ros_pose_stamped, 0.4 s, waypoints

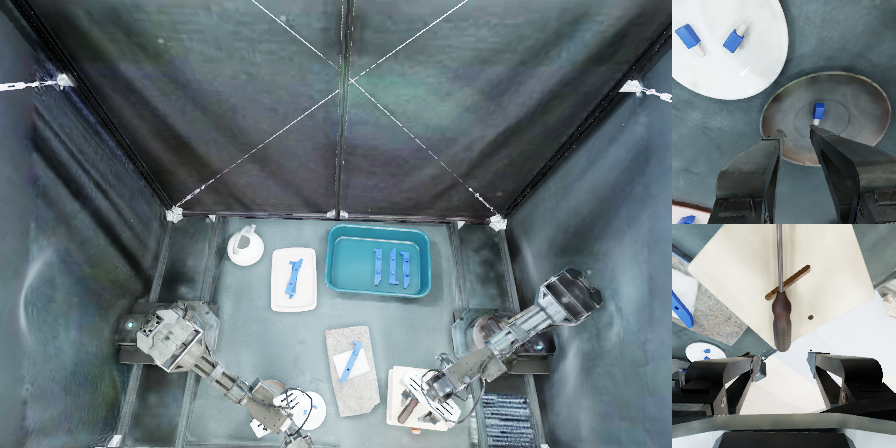R -204 -198 173, -28 24 -93, -66 -75 0, 46. L -188 155 45, 17 8 -98, -59 80 -4, 18. Camera -219 19 1258, 45 -1 -89, 2 -100 2
right_pose: {position: {x: -0.2040, y: -0.1978, z: 0.1732}, orientation: {x: -0.920, y: 0.346, z: 0.174, w: 0.064}}
right_gripper: {position: 0.0461}
left_pose: {position: {x: -0.1876, y: 0.1549, z: 0.0452}, orientation: {x: -0.313, y: 0.945, z: 0.013, w: 0.096}}
left_gripper: {position: 0.0184}

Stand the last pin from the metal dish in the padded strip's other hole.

right_pose: {position: {x: -0.2041, y: -0.1978, z: 0.1733}, orientation: {x: -0.920, y: 0.346, z: 0.174, w: 0.064}}
right_gripper: {position: 0.0465}
left_pose: {position: {x: -0.2019, y: 0.1720, z: 0.0372}, orientation: {x: -0.266, y: 0.948, z: 0.052, w: 0.167}}
left_gripper: {position: 0.0180}
